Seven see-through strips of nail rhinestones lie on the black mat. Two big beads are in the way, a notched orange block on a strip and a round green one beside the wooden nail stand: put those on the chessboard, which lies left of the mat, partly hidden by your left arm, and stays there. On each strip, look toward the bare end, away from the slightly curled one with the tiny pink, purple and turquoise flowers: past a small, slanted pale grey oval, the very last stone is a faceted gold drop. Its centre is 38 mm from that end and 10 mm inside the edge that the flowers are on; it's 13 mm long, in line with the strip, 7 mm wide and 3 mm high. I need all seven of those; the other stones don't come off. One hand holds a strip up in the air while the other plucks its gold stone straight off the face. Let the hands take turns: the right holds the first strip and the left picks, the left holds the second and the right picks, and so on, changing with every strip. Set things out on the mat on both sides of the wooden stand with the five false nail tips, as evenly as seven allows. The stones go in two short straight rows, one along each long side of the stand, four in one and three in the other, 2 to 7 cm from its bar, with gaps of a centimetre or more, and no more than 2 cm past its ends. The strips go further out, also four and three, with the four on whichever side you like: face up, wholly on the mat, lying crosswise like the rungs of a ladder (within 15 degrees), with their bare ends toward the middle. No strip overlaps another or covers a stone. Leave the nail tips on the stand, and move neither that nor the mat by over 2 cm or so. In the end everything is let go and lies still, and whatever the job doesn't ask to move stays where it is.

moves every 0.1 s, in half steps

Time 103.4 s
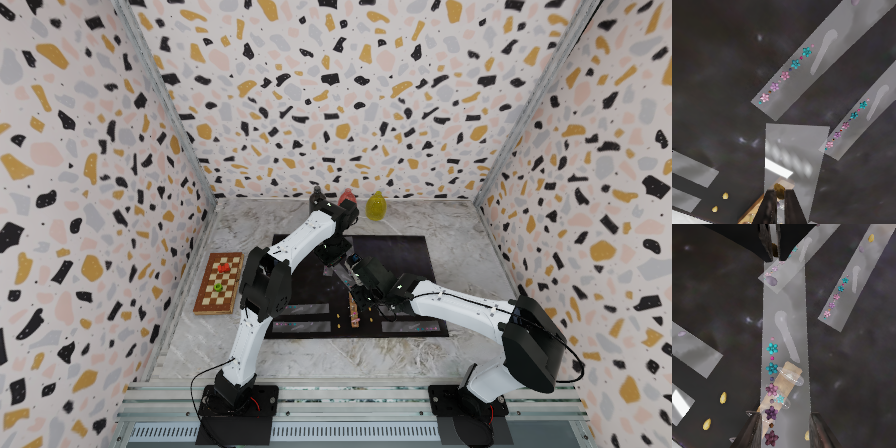C550 R518698347467582547582500557030 L500697369503600504577496564006

R527506501498486499490 L502466499509500495500
R551508502498472499490 L502474499507500496500
R595512504498446499490 L505494480502514499500
R623510500499424502490 L507508460499528502500
R630508496501406504490 L511524438495542504500
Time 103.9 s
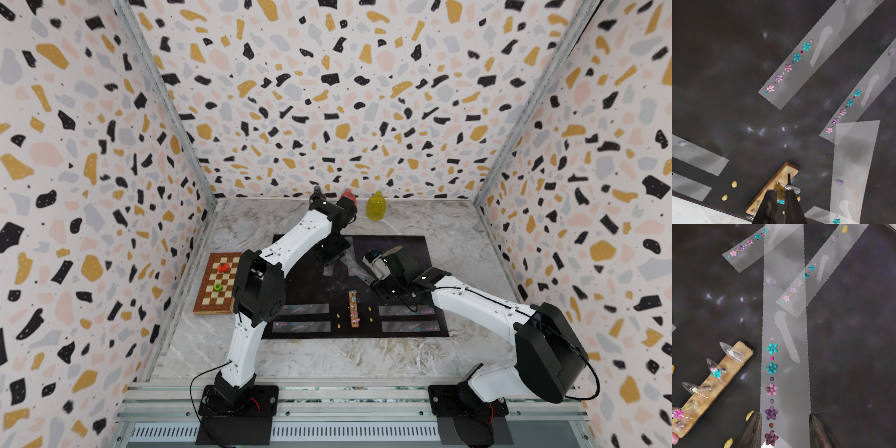C550 R536699354462582542572498569030 L499692366504600505579493560006

R623512486501392504490 L521532429499554502500
R613526472501386502490 L530538431502558501500
R608534465501386504490 L530542439506558498500
R597538470504396505490 L532548453511556495500
R593540469507406509490 L532554460513554494500
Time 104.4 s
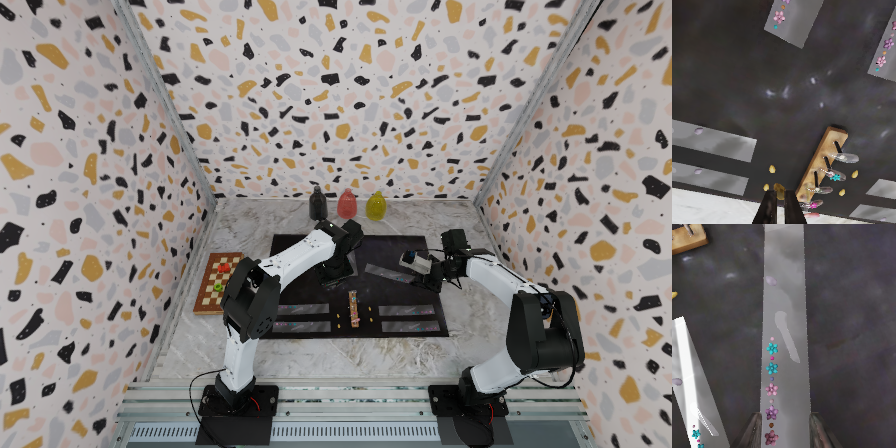C550 R566705360451584522530492595030 L501699350503600501595497532006

R571540463504420513490 L531566462511552495500
R551542460500434515490 L533576463511550495500
R515544452488452518490 L522584477504536501500
R491544446479468521490 L515584487497524505500
R477530448475482522490 L513566502497514505500
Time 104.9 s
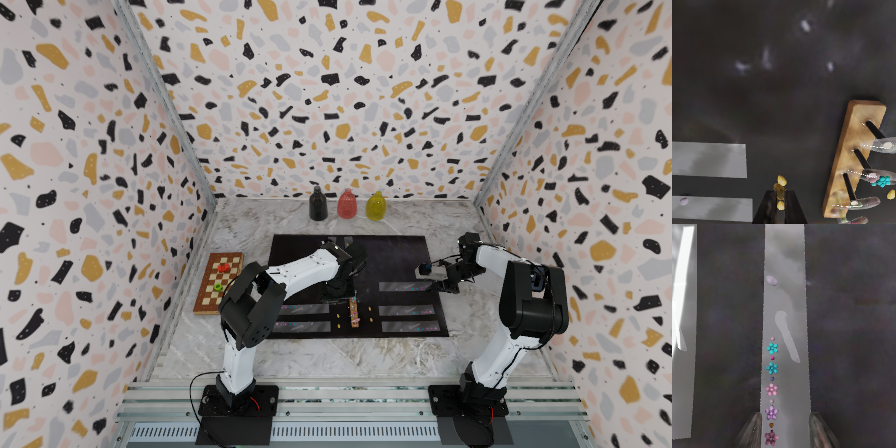C550 R578715360446584508500491600030 L503710343503600501599497511006

R476518453476490519490 L506564500494508508500
R481506456479494514490 L503550497495506506500
R483502457479496514490 L503536497497506505500
R483502457479498512490 L504528499499506502500
R486502458479498512490 L503528497499506502500
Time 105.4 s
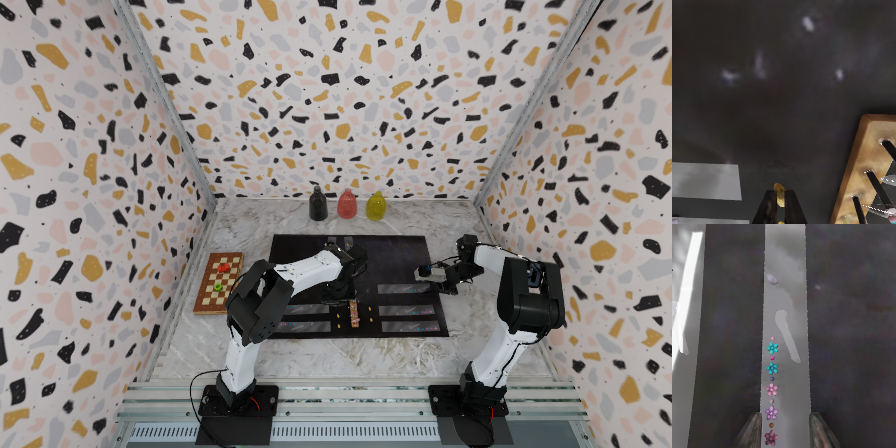C550 R577716359443582505498492600030 L503714343501600499599499510006

R486500458481498512490 L503528497499506502500
R486500458481498512490 L503528497
R487498462482500511490 L501526496
R489498470484500511490 L498520494
R491498476488502508490 L499510496
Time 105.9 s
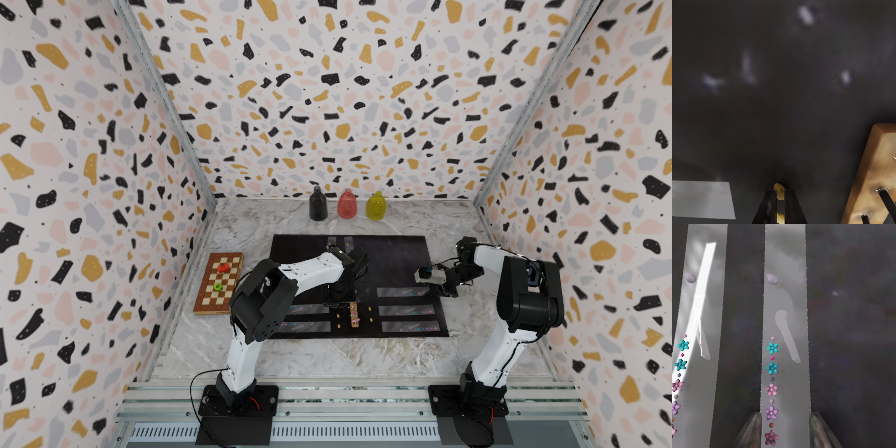C550 R576717356441581500497497600030 L503717343500600498600500508006

R493500483491502505490
R495498491
R497498497
hold
hold
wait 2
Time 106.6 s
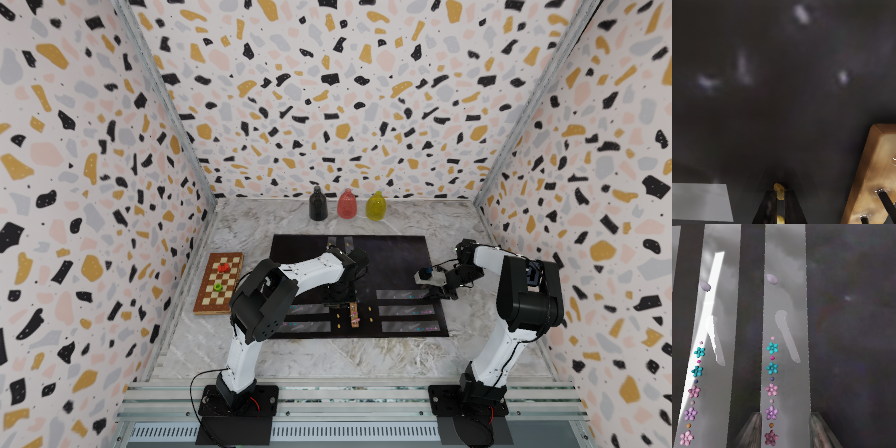C550 R575717354439579497497502600030 L504718343500600499600500507006

hold
R501498504502500499514 L498500499501498502514
R501498504504500499513 L498500501501498502510
R501498504504498499510 L498500501501498502505
hold
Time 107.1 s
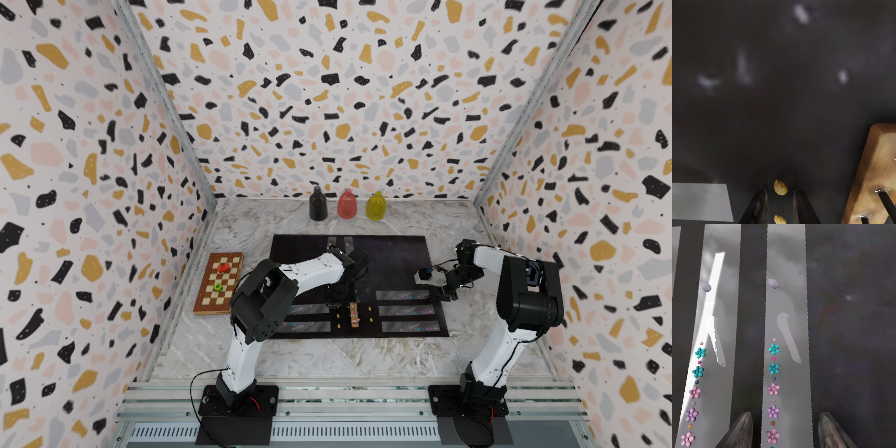C550 R575717354439579497497502600043 L504718343500600499600500507016

R502498506
R502498506
R501498504
R503472510513500496500 L503476503505500494500
R504448515523500493500 L509454508509500489500
R496418524529516485500 L508420521522500483500
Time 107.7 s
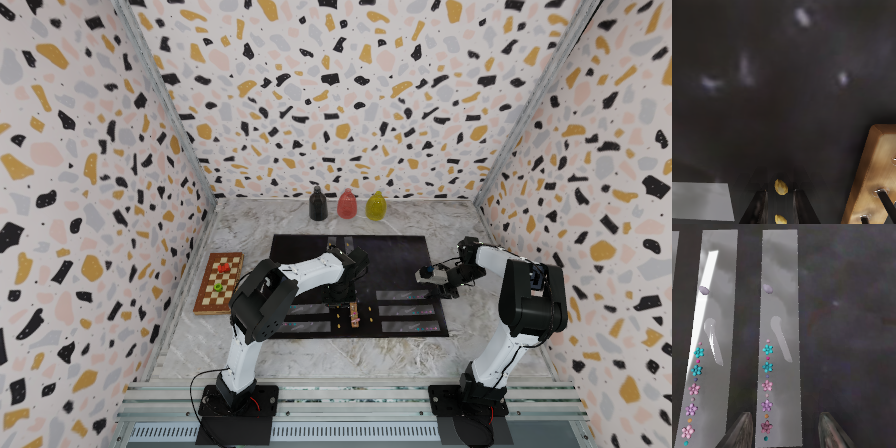C550 R575712356440580504498494600043 L504717343501600500600499507016

R489406528531530477500 L510386535535502476500
R476432524511556468492 L499396569553506481511
R469460523493576462492 L486426602563508488511
R472486525475596463490 L476466626570510497516
R479496527467610464494 L466482643575510501510
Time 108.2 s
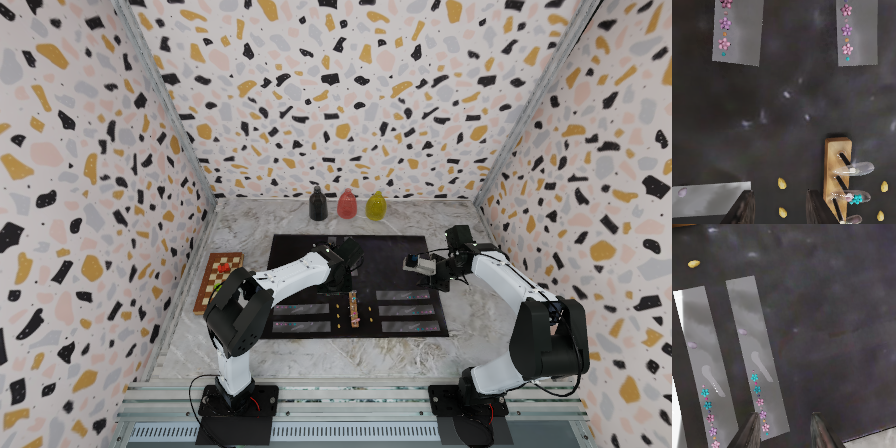C550 R566699357460589521525489596031 L501706354506596526600493503033

R485488534465618466491 L473476639573510500511
R486478539468620468494 L487458635574512496507
R487482533461622472491 L496458622565512496508
R487490518455622475494 L496468609557510496505
R488492510455614482493 L500482581541508499500
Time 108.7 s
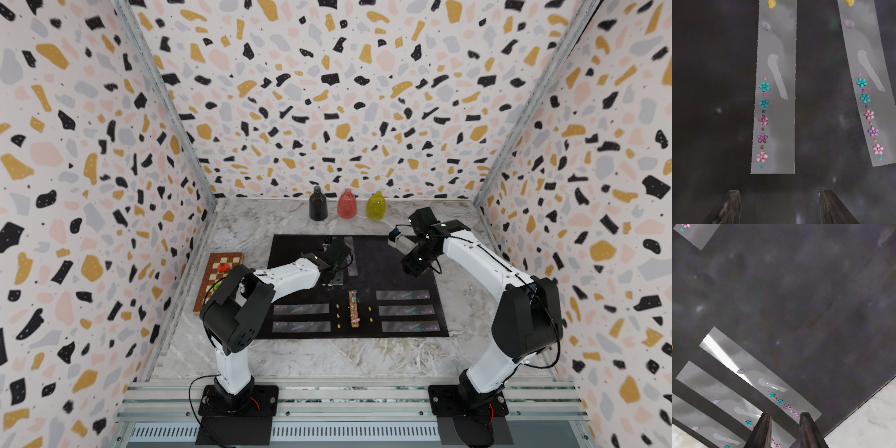C550 R558693363486598516577500563018 L496709370506585553600496495045

R488492501456608486500 L501500556525506499500
R494494495464588490495 L504502536515504500500
R496498493471570492500 L501498527512502499500
R502502491481544491500 L501486525512500497500
R504506493490526493500 L501484525512500497500
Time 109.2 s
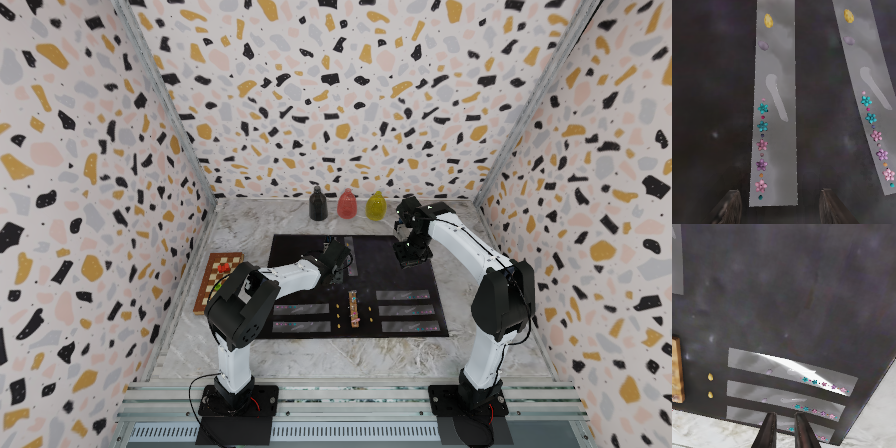C550 R555691364492600503597507524013 L496712373506582556600498493045

R504508499496512493500 L500484523512500497500
R501508504498506494500 L500484523510500497500
R502508506498504494500 L500486521510500497500
R500508506500502494500 L499490513506500498500
R500508508 L502492508
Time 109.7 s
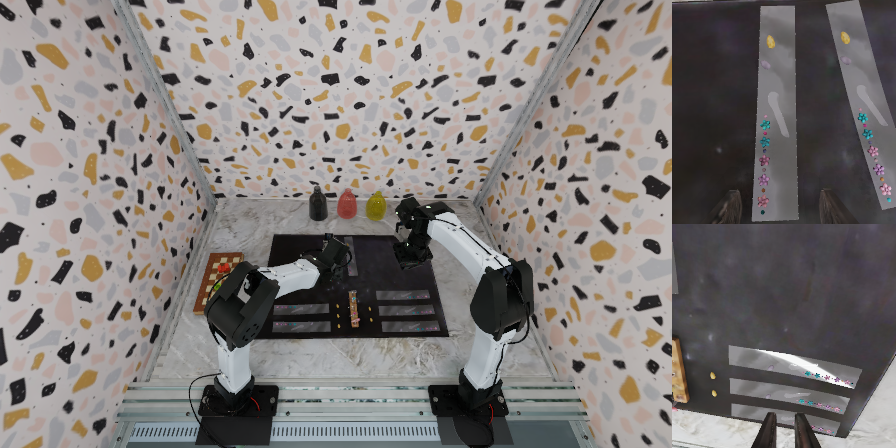C550 R555691363494600500598506519013 L496710376506580560600497493045

R500504508 L502496501
R502502508
R502500508
R501500504
R499500504
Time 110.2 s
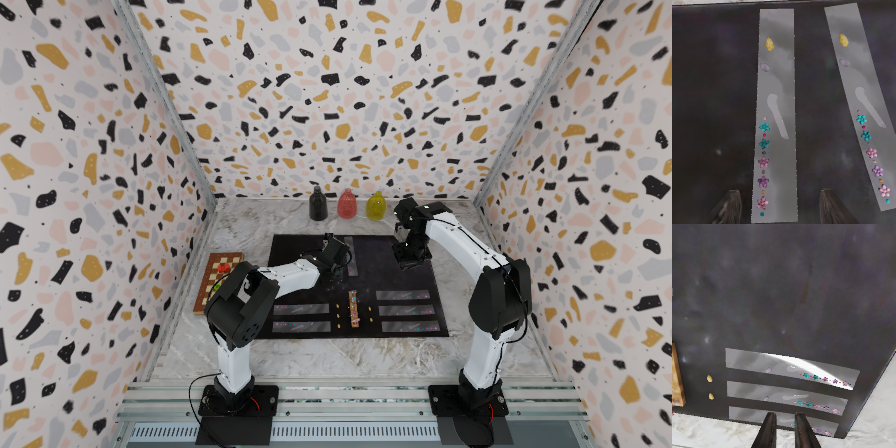C550 R556692363495600500598504519013 L496710376507580560600497493045

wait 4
L497520497495502504500
L494542495490502507500
L492548494490502507500
L492548494490502507500
L495528497493502504500
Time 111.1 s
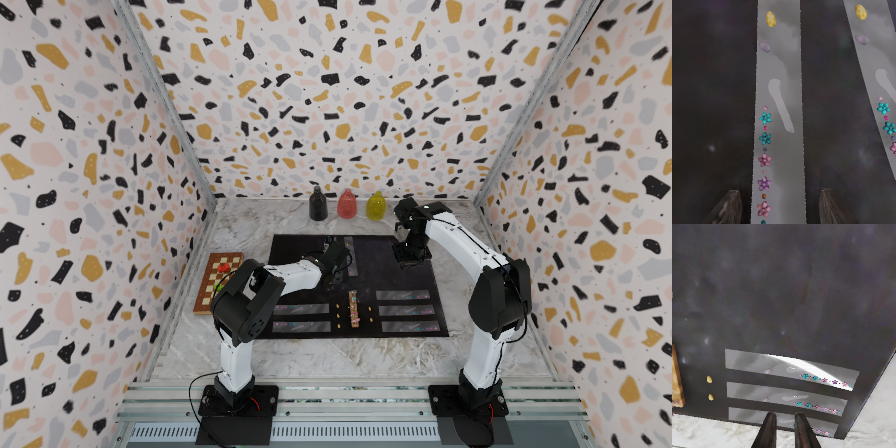C550 R556692364496600501598504519013 L495715375504582557600500492045

L498516499
L498512499
L498510499
L498510499
L499510498
L501506498
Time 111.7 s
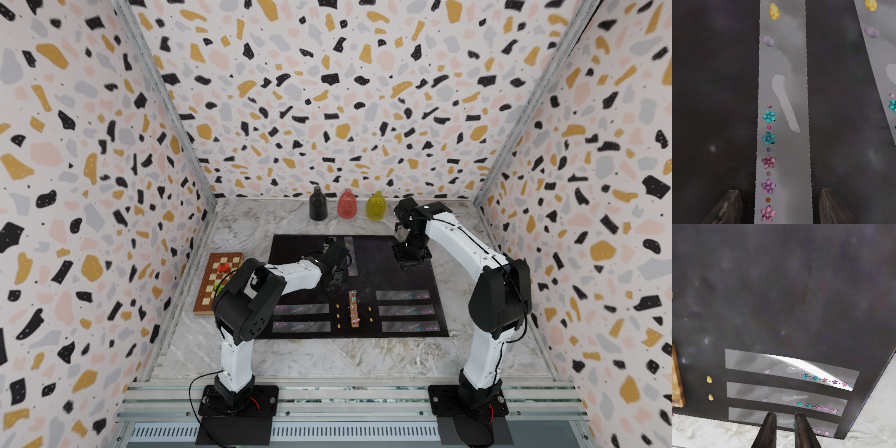C550 R556692364496600501598504519013 L495717375503583556600501492045

L504504499
hold
hold
hold
hold
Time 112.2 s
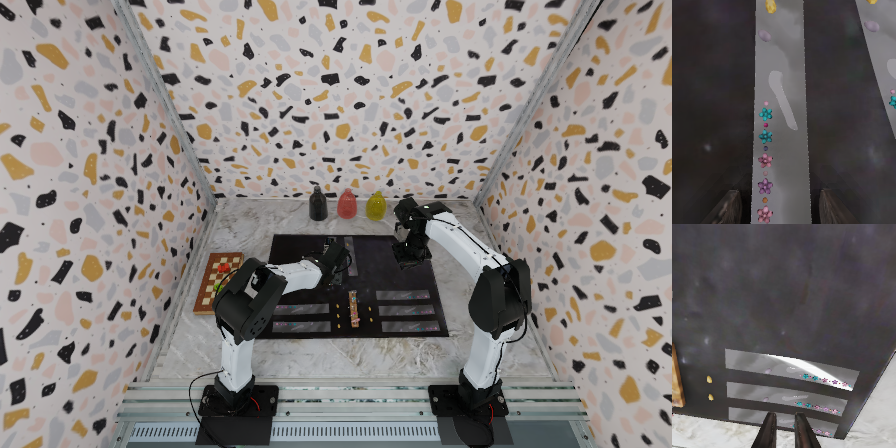C550 R556692364496600501598504519013 L495717375504583555600501492045

hold
L500498500500500500475
L500498500500500500475
L500498500500500500486
L500498500500500500491
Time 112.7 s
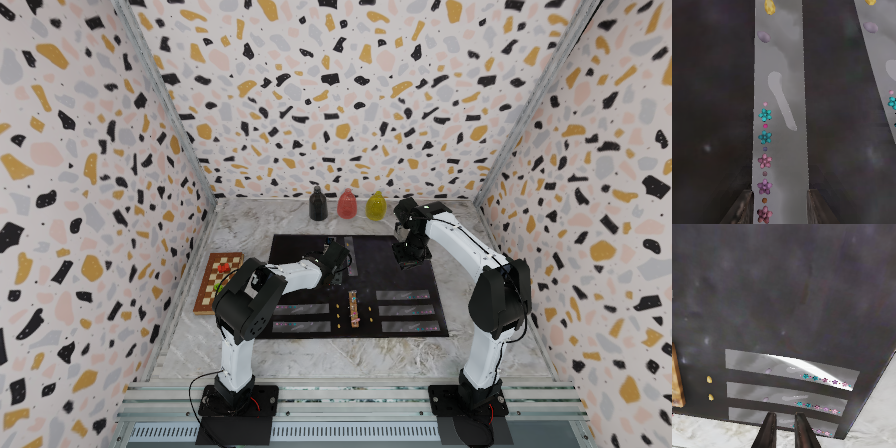C550 R556692364496600501598504519013 L495717375504583555600501492031

L500498500500500500490
L500498500500500500490
R485500504500516500500 L503468503507500494490
R469502509500530500500 L506438507514500490490
R452504514500548500500 L528404482517514487490
R448508513498560501500 L548374457518526484490
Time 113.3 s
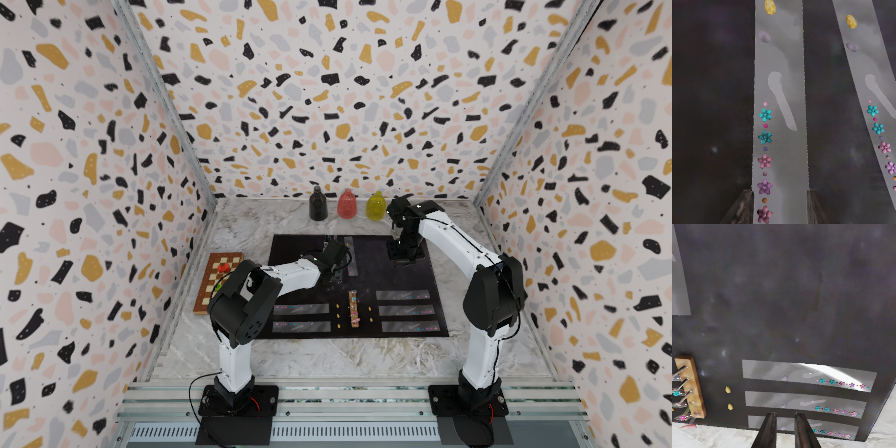C550 R549692365495600502600505507013 L496710375508581559599498490031

R448508515498568499500 L572398411510546491490
R451506516498572499500 L592440370499560502490
R451506516498574499500 L590486349489566513490
R453506511497576497500 L577506349485566519490
R464506506496568495500 L553504381488552516490
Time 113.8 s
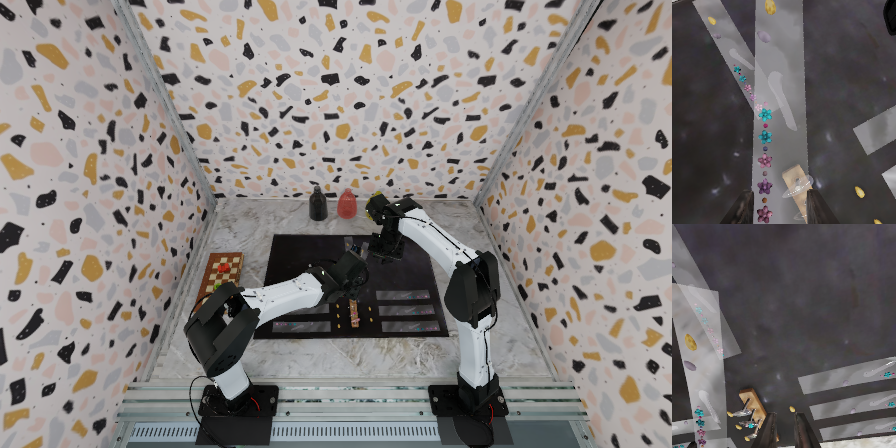C550 R537693370493600504596508472013 L513698356527580553591497458031

R474506505496560493500 L536496408493540512490
R496504499496542493500 L516494446496524507490
R510504497496526493500 L506492469499512502490
R519504493496516493500 L500488485500506500490
R517504495498510492500 L503486489
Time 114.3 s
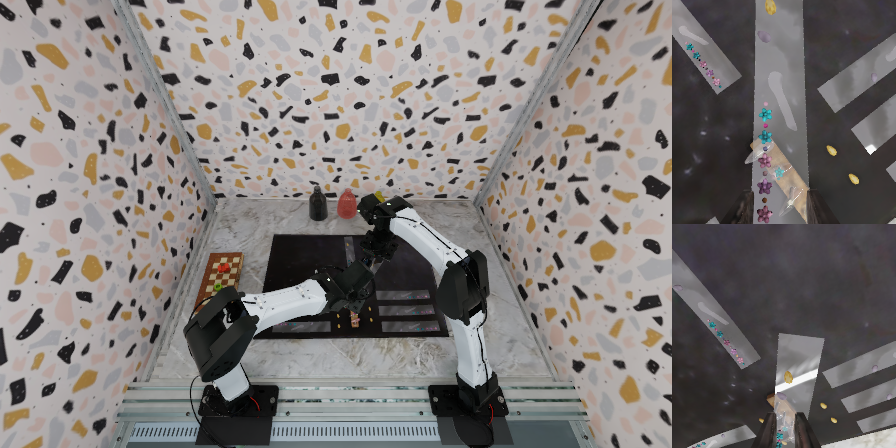C550 R532693371494600504587507451013 L517700346529584545583501444031

R518504497498506492500 L504484491503504497490
R518502497498504492500 L506484492503504495490
R515502496498504494500 L506486492503502495490
R510502497 L504492493
R506502498 L501500496
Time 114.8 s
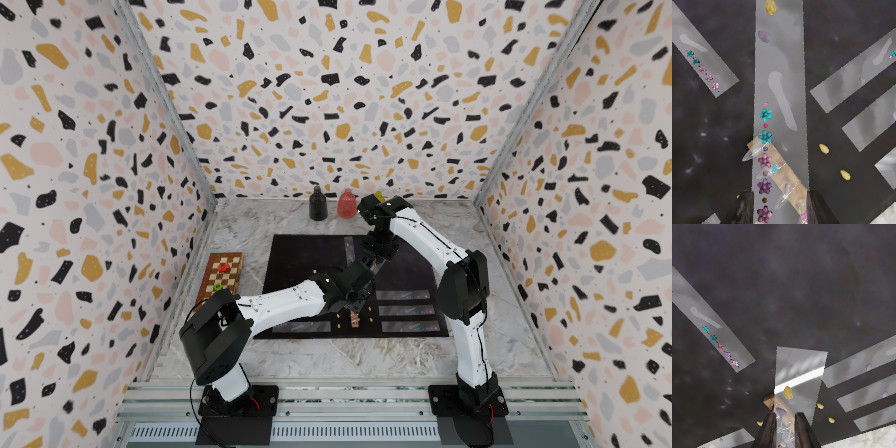C550 R533693370497600504585505448013 L518697345532583546582500443031

R504502499 L498506499
R504502499 L498506499
L498504501
hold
hold
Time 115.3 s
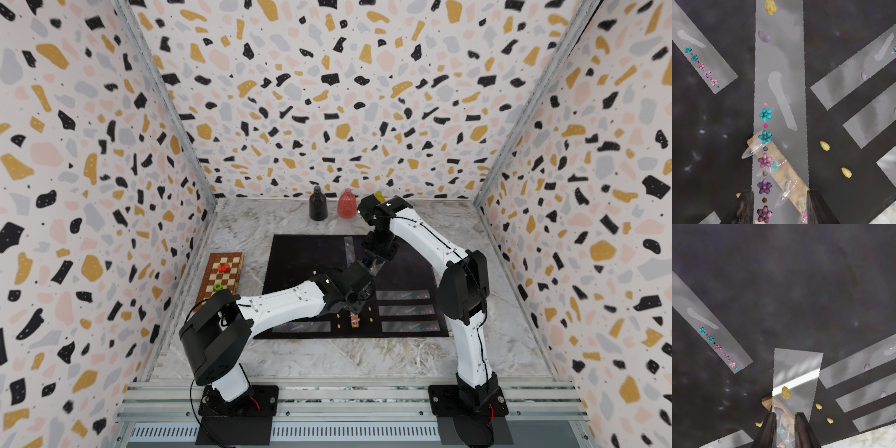C550 R534694370497600504585504448013 L517698344531584545582500443031

hold
hold
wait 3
R498510501499500496500
R496520501495500491500
R496528501495500489500
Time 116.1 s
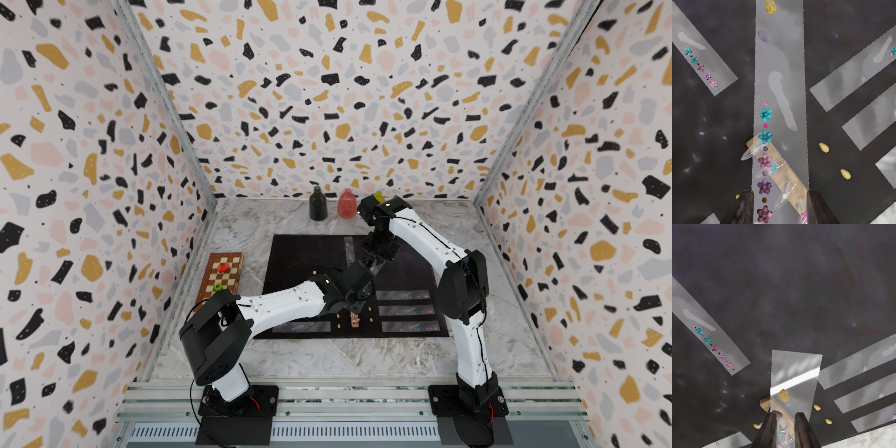C550 R534694370498600503585503448013 L518698345532583546582500443031

R497532503493502490500
R496526499493500491500
R494516500496500495500
R494508502
R494504502
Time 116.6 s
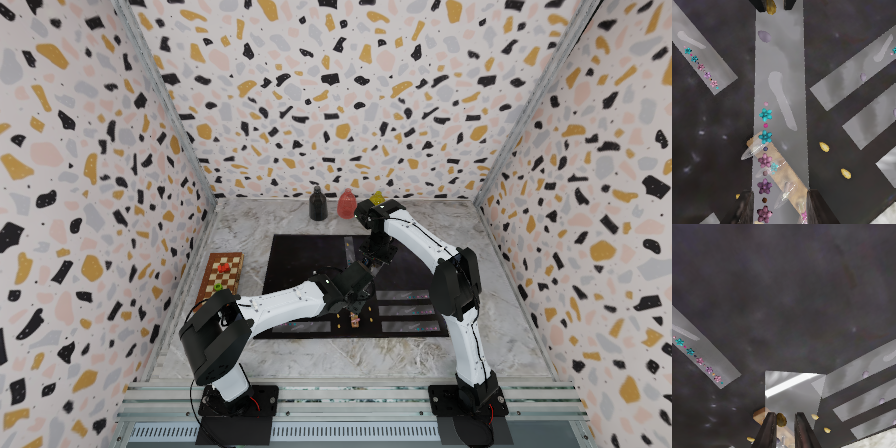C550 R534699370503600499585497448013 L518698345532583545582500443031

R494504502
R494504502
R494504502
R494504502
R494504502
R496502501
R496502501
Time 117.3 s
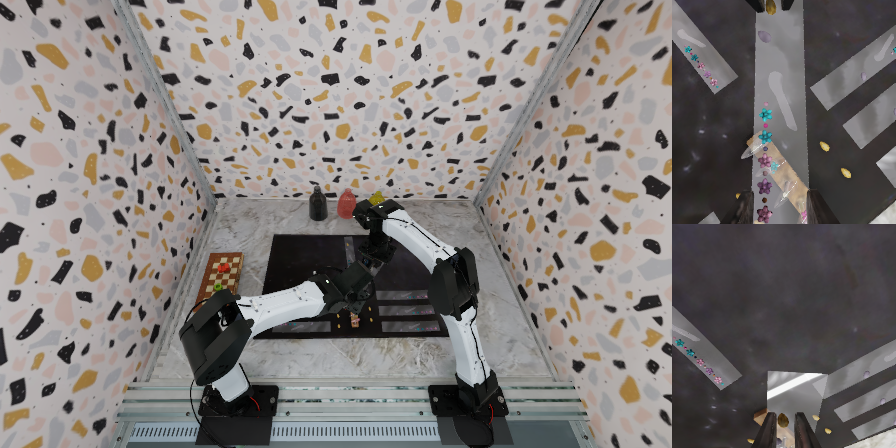C550 R534699370504600499585496448013 L517698344531583545582500443031

hold
hold
hold
hold
R500500500500500500493
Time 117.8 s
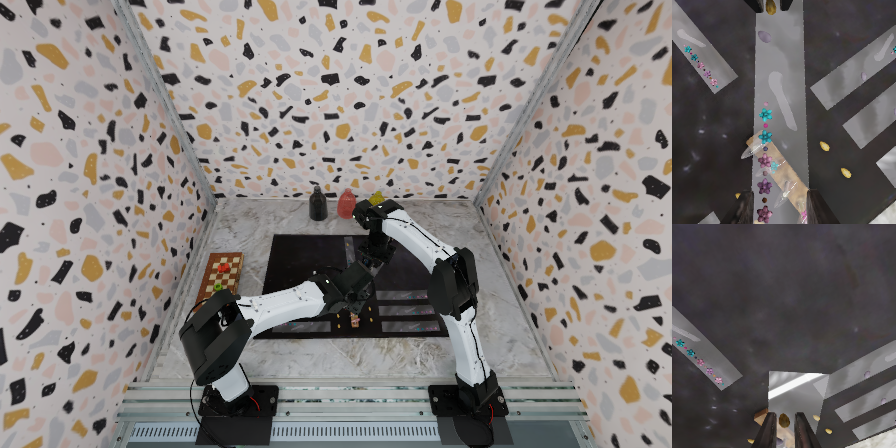C550 R534700370504600499585496448010 L517698344531584545582500443031

R500500500500500500493
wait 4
R500496500501500502506
R500492500
R500484500503500503500
R498476501506500505500
R498466501508500506500
R498458501510500507500
R498452501510500507500 L476500505502514499490
R500446500513500509500 L450502508502526499490
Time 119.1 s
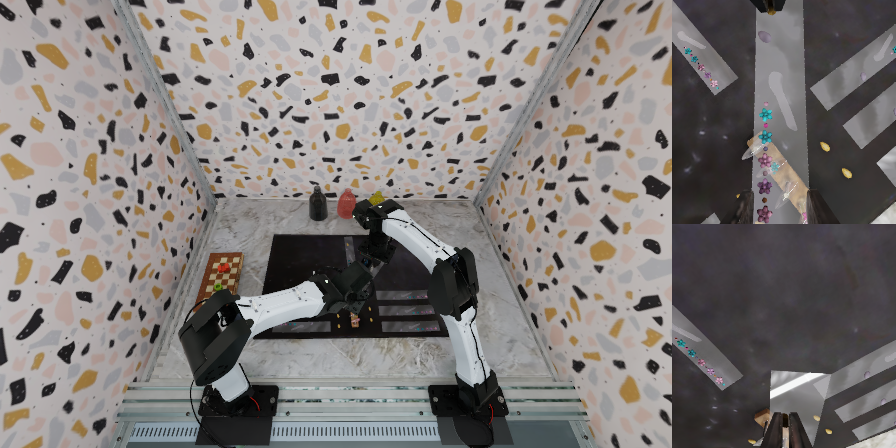C550 R534699370504600500585497448005 L517698345533583545581500441031

R496452485511486509500 L405504511500550500490
R496460470509474508500 L370508512499568502490
R503480453505460503500 L345518509498578507490
R515500437499450496500 L333528506499582511490
R533518432497450488500 L327542506502578516490
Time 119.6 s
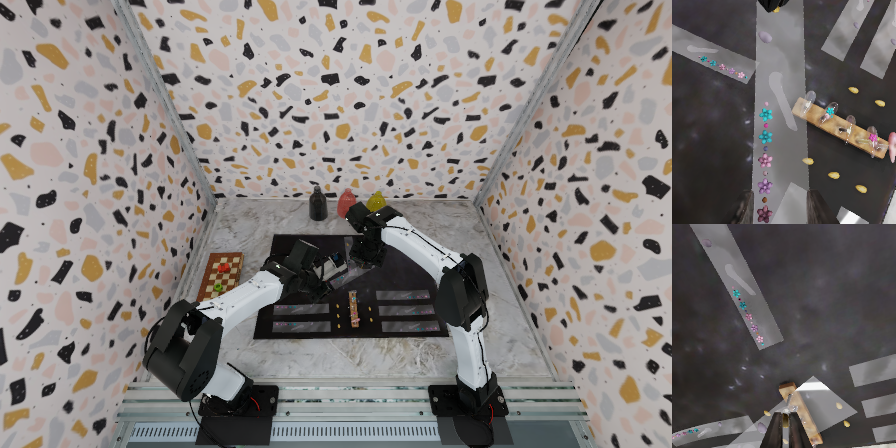C550 R521696366488599509594515468005 L495696350555579527547498412031

R551532431496450480500 L319548506505572517490
R575546435496456472500 L318560511508560521490
R599558438498460463500 L315564514509552523490
R625578437493466452500 L326570508505538524490
R624592437491468453500 L350568499502534520490
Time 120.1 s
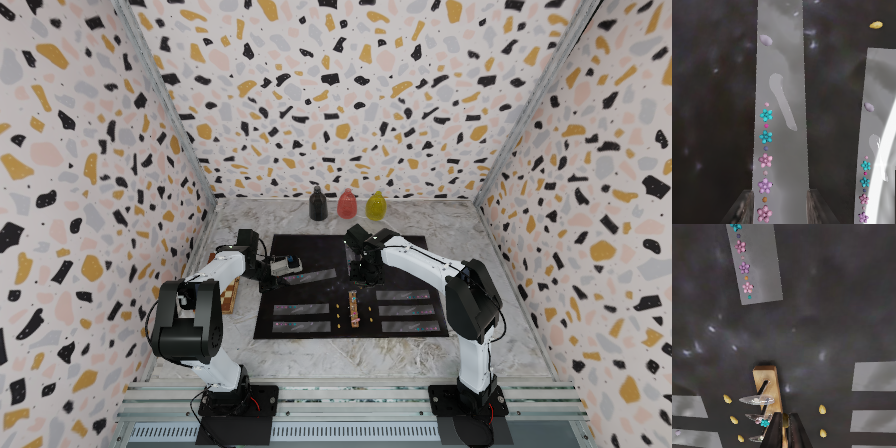C550 R525708353492600504600508495005 L460705359554582520520511403031

R551566469496470478500 L446566465487540504490
R514552490497478490500 L493566448476532495490
R499534502499486496500 L508550450473520491490
R501534502497490497500 L513532457474512491490
R500518500499494498500 L512514463479506492490
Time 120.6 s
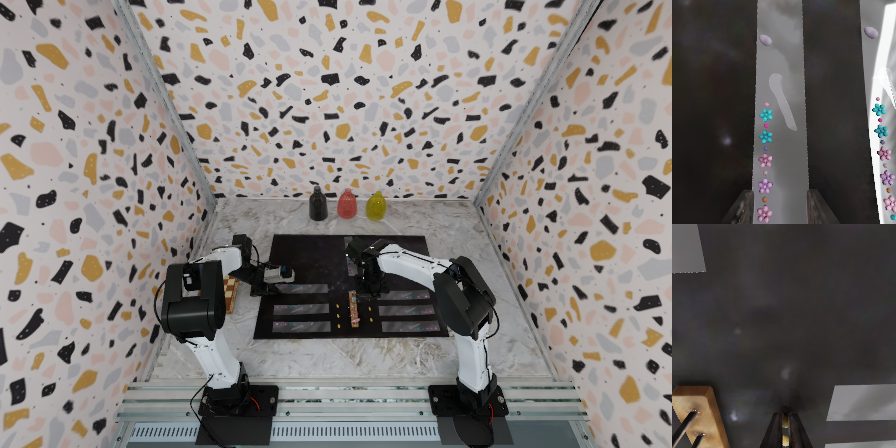C550 R530718350501600498600499504005 L456715357554584509505507400031

R499504502502494501500 L511508466481504491490
L511508466481504491490
L511508466481504491490
L511508466481502491490
L510508464481502491490
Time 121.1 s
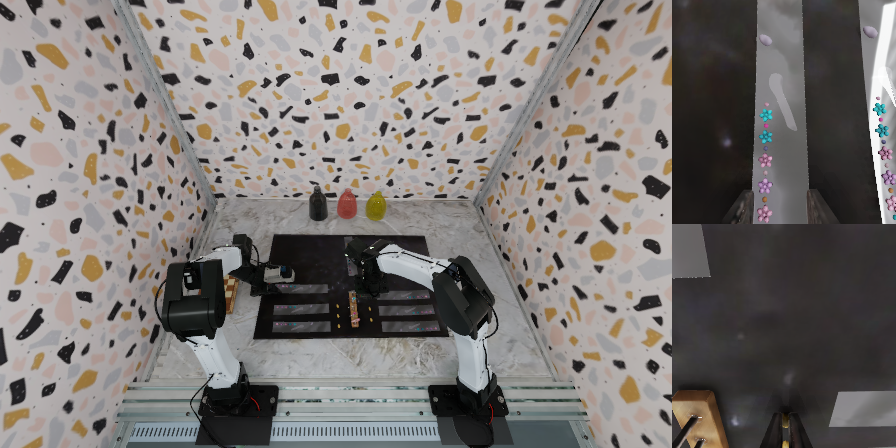C550 R529718350501600499600499505005 L456715357554584508504507400031

L509506466481502493490
R501498498 L508504469484502494490
R502496499 L505502476489500497490
R500494500 L502500485493500498490
R500494500 L502500493
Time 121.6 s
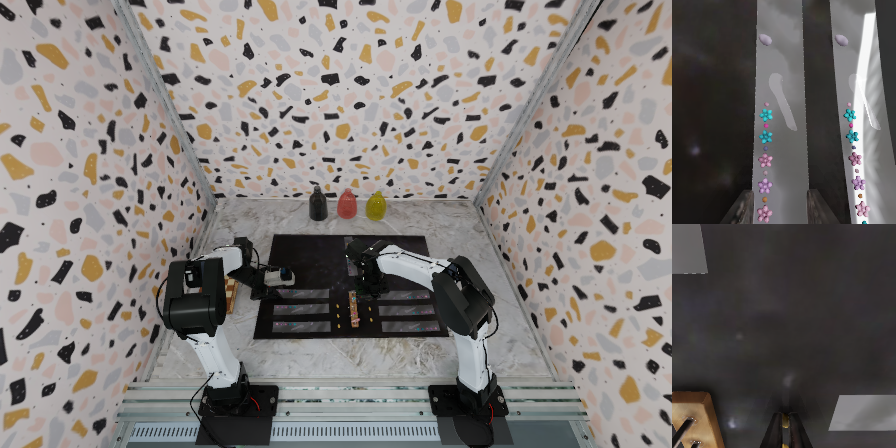C550 R529719350501600499600499507005 L457716353557582501503499400031

R500494500
R500494500
R500494500
R500494500
R500494500
R500494500
R500494500
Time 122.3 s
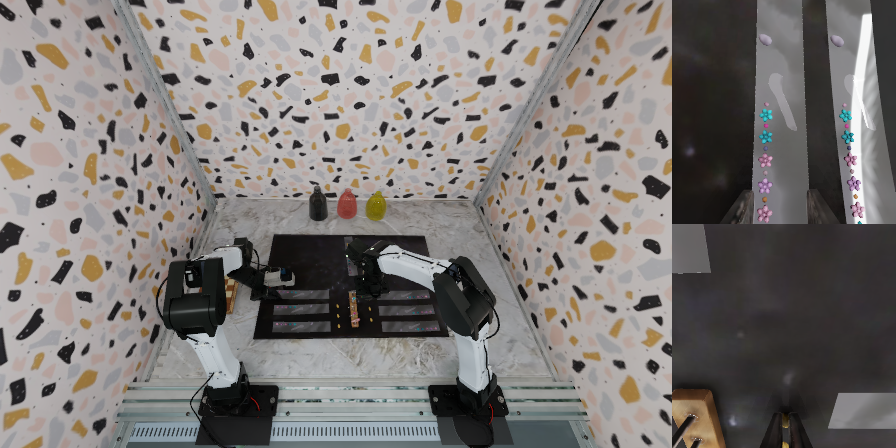C550 R529718350500600499600500507005 L457716352557582500503498400031

L499498504
L499498504
L499498504
hold
hold
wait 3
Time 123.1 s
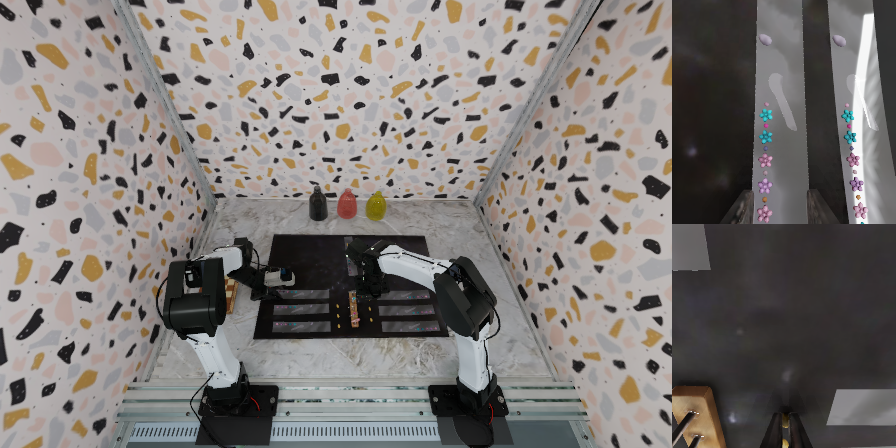C550 R530718350501600499600499507005 L457716352557582501503499400031

R499500502500500500514 L501498502500500500514
R499500502500500500510 L500498500500500500513
R499500502500500500505 L500498500500500500510
hold
hold
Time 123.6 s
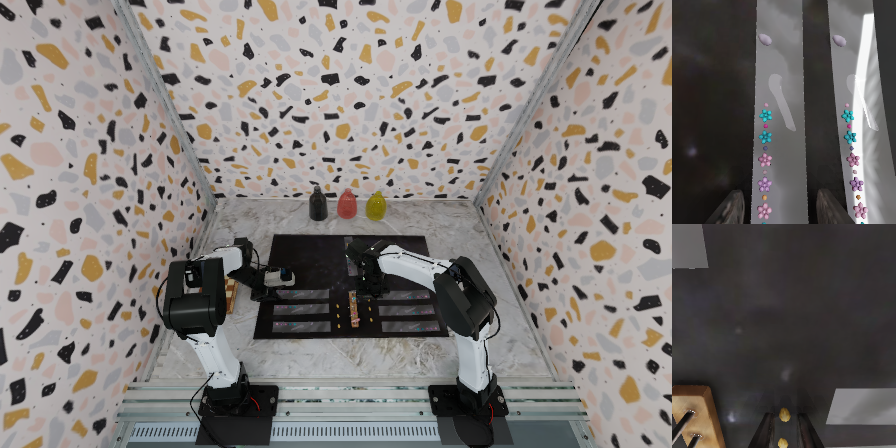C550 R530718350501600499600499507015 L457716352557582501503499400042

hold
hold
R493474506506500507500 L498472509511500501500
R492448509512502511500 L498446515522500504500
R483416528530500518504 L503416526529480515500
R475394545545500525500 L509398531529462523500
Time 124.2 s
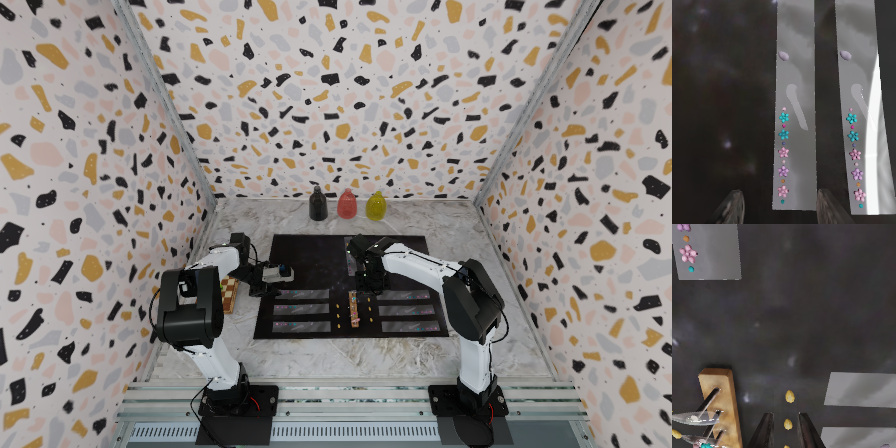C550 R529713351497600504600503507016 L457710354556583509505507400042

R463420573560500520513 L515424529509436531492
R456460594568502514511 L520458527489418534492
R455502603568504505515 L514488527472400533490
R456514606568504503510 L507490531468390534494
R458520608563504503512 L502476537468382532492
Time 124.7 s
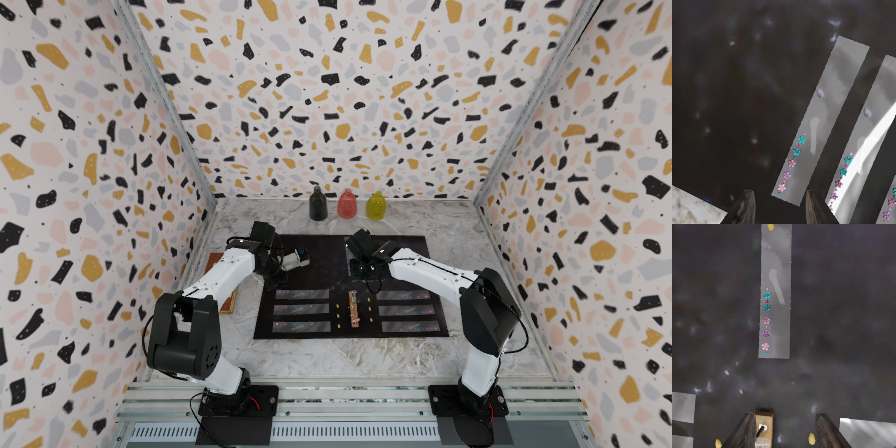C550 R522701366488589543599508510040 L465697358530593523547507412029

R459530603559504502507 L501478533465380529494
R473548572539502497500 L500484523459378522491
R484558544521502494500 L501488512456378519494
R491542526511500495500 L502486506456386513493
R492528517508500498500 L504486499457394510495
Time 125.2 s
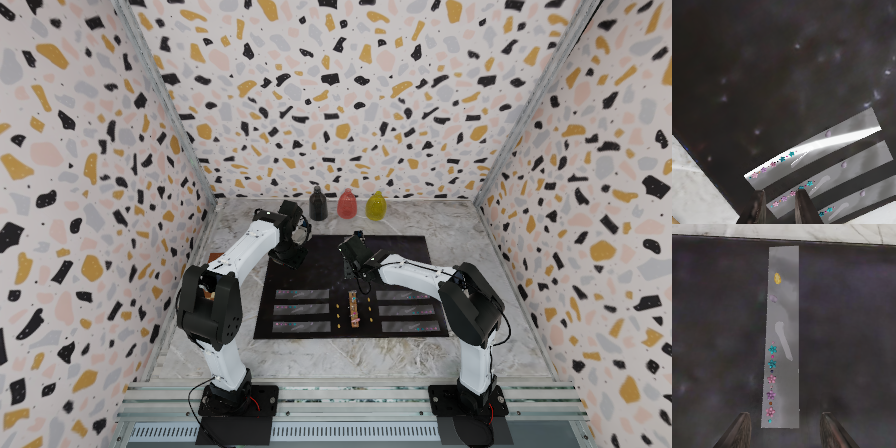C550 R518708376491581558599504510045 L469692365511599512591495460017

R493518510506500500500 L502490491465414508495
R494516508 L501496487471432506500
R496518507 L497502482481458507500
R495520506 L499504488488476508500
R497520503 L498506492494488508500
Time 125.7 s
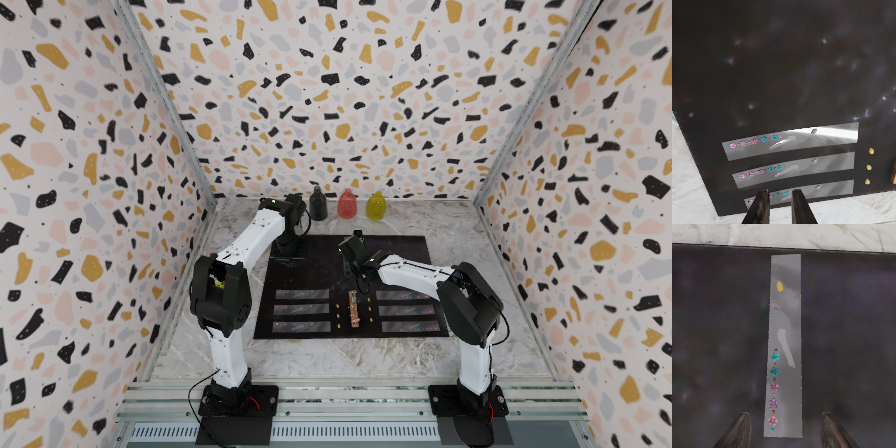C550 R518708377491580560599504510045 L469690364508600501599492493014

R498518501 L500504500498494507500
R500508500 L501506502500496506500
L501506504500498506500
L501504504
L499504504
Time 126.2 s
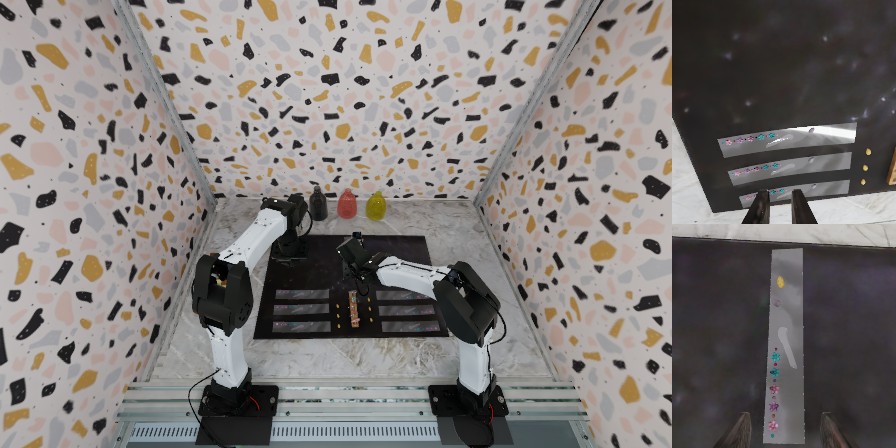C550 R517710377491580560599504510045 L470691364507600499600493496014

L495502504
L494500502
L496500501
hold
hold
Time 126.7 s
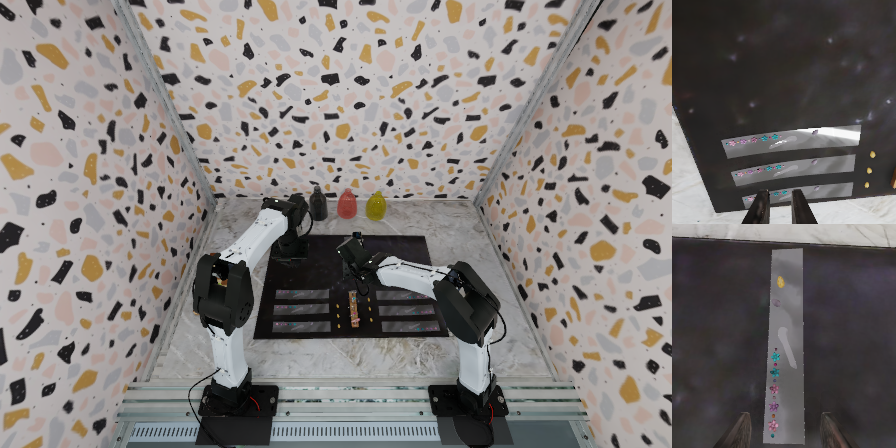C550 R517710377491580560599504510045 L470691364505600500600495496014

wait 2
R497514497497502497500
R492530494494504493500
R494540493491504492500
R494542493491504492500
R497528497494504495500
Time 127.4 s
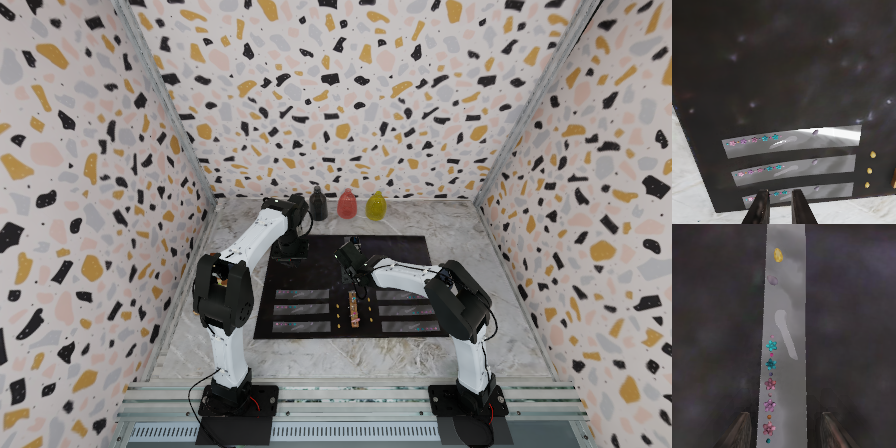C550 R518717375495582556599499510045 L470691364505600500600495496014

R496514501
R493504504
R493500504
R491500505
R491500505
R491500505
R491500505
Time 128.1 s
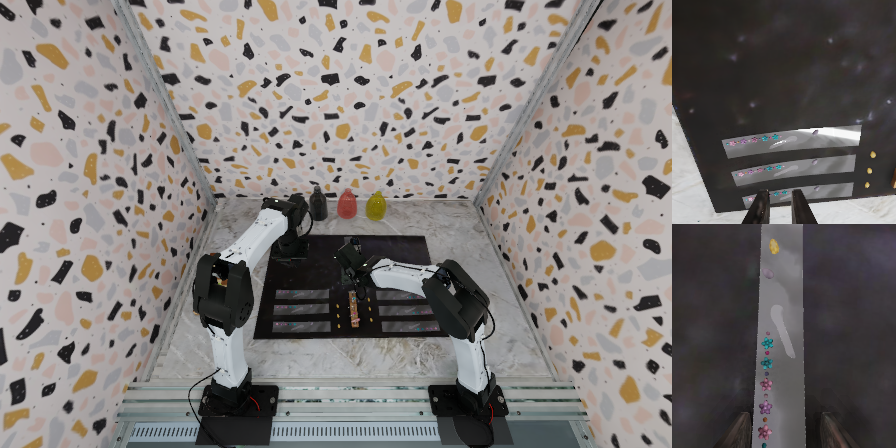C550 R518718375496583556600498509045 L470691364505600500600495496014

R493498504
R494498502
R498498501
hold
hold
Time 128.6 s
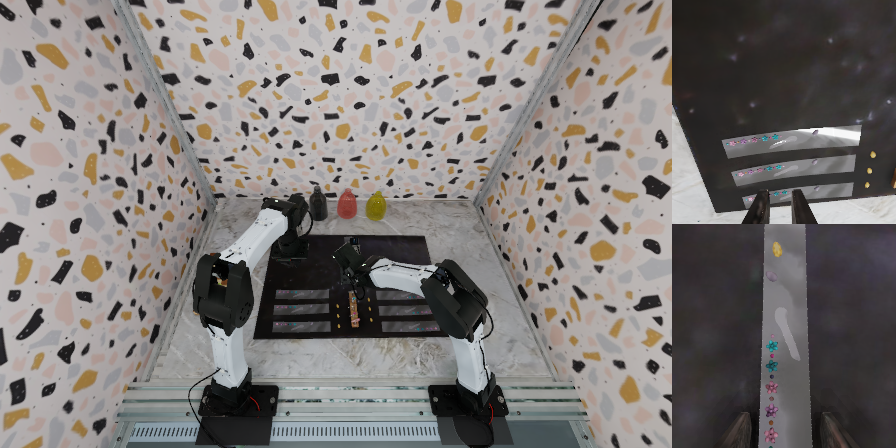C550 R517718376496582556600499508045 L470691364505600500600495496014

hold
R500500500498500501475
R500500500498500501475
R500500500498500501486
R502502499498500501490
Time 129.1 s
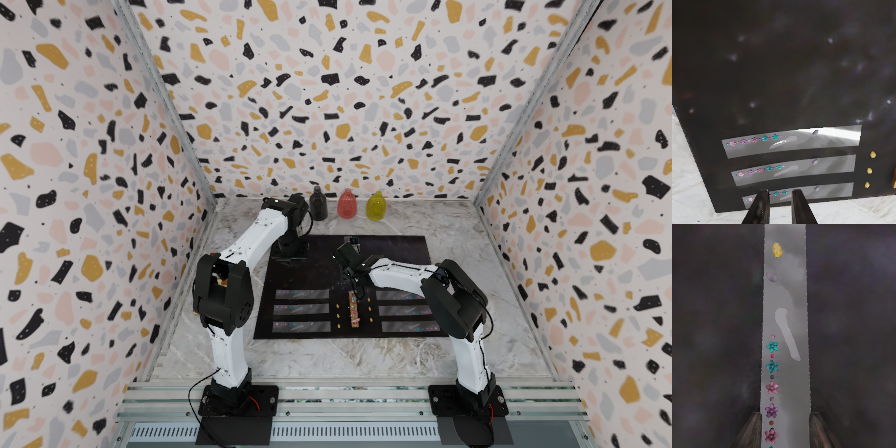C550 R517717376496582557600500508030 L470691364505600500600495496014

R501502498498500501490
R502502499498500501490
R498478501503500503490 L523500506500486500500
R495452504507500509490 L546502510500470500500
R494414487510488514490 L576504518500450500500
R491378469516478518490 L592508522500434500500
R497378424510456514490 L595510520498422501500
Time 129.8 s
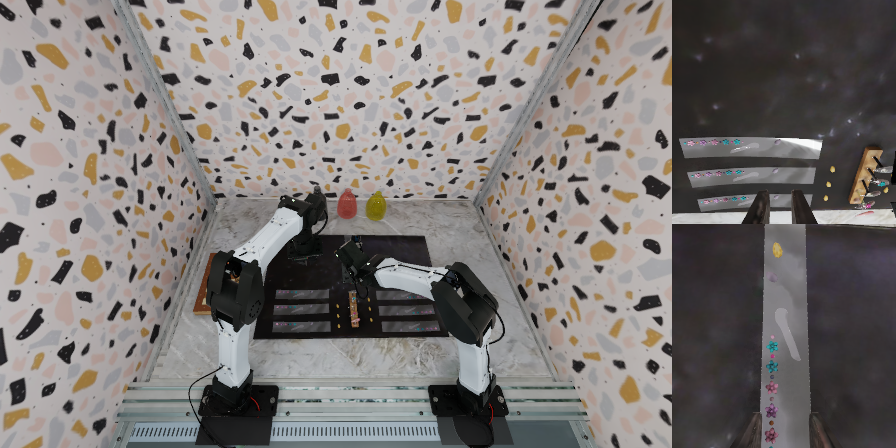C550 R518709373491581558599503512030 L482691367506600502599494515014

R498404386504438505490 L591510520496416501500
R499448367496428495490 L580510519497418503500
R501478365494424487490 L571510515495422506500
R500490392494436487490 L548510509495436506500
R501490416497450490490 L530508504496448507500
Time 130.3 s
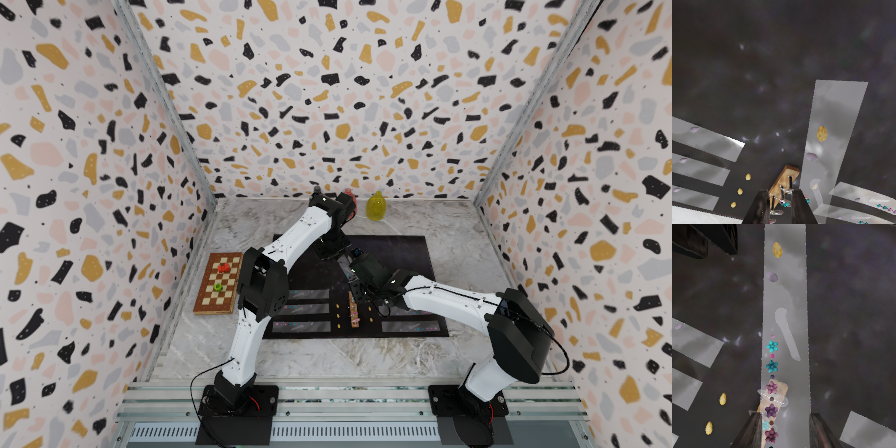C550 R518700352473582550588501547030 L500692371507600504585492553014

R498488451499466496490 L506506498496464507500
R501492468499478498490 L496504499496478507500
R501492481500486500490 L491506498496486507500
R500492485501490502490 L491508498498492507500
R500492485501492502490 L491510498498494507500
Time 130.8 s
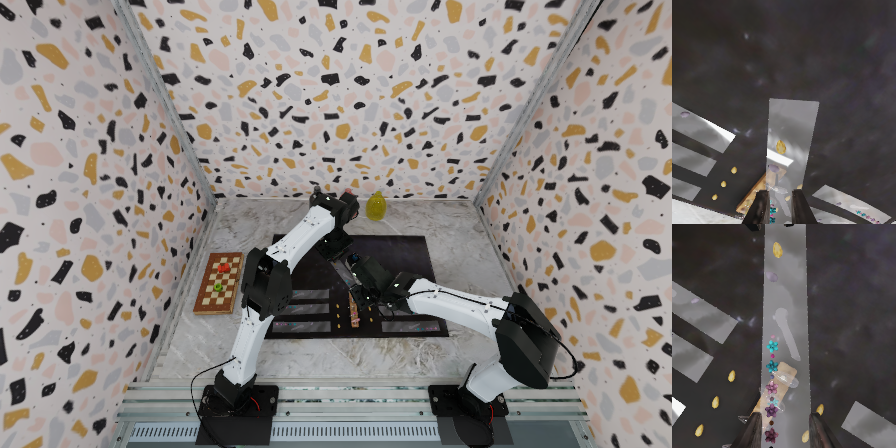C550 R518699348471583547584499555030 L501692371506600504578493562014

R501492487501492504490 L491510498498496507500
R499490490501494504490 L491510498498498507500
R498492494 L493508498
R496494499 L498504499
hold
